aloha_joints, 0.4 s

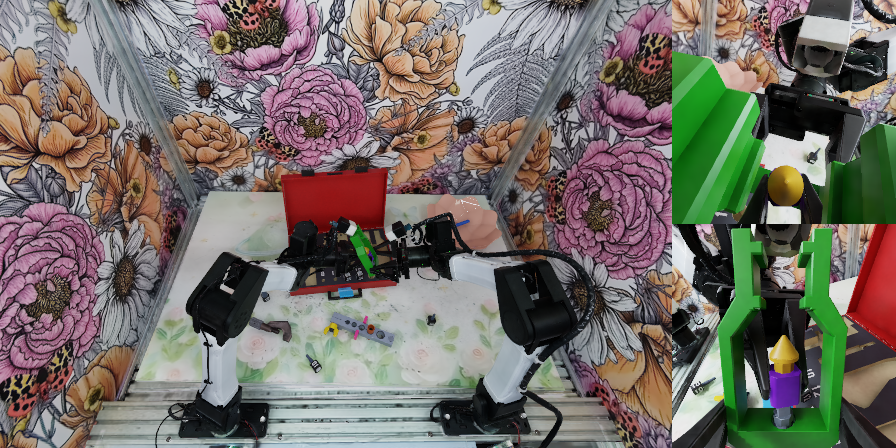R joints 13 104 56 8 -69 -23, 353 -65 155, 7 97 -23, 97 -12 -23, 76. L joints -27 114 59 42 58 -10, 357 -38 166, 8 -99 -13, -93 -12 35, 21. Camera -137 54 881, 65 -1 -76, -1 -100 1
[-0.467, 1.982, 1.024, 0.733, 1.008, -0.176, 0.23, 0.225, 1.818, 0.985, 0.147, -1.205, -0.409, 0.83]

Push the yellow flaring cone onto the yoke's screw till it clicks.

[-0.429, 1.961, 1.070, 0.679, 1.089, -0.178, 0.00, 0.233, 1.799, 1.000, 0.185, -1.227, -0.355, 0.38]
